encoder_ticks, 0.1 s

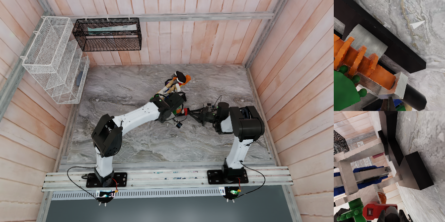R joints 1 110 30 54 -61 85, 345 -149 57, 41 88 -22, -38 -6 -92, 15. L joints -51 111 91 -52 -25 84, 330 12 109, 50 6 -87, -66 67 -34, 0. Camera -148 -5 966, 49 0 -87, -2 -100 -1
2059,3298,2384,2661,1354,3011,15,1471,3311,3078,1461,1760,3006,0

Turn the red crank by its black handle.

2058,3259,2341,2624,1351,2998,10,1473,3322,3064,1460,1775,3007,0
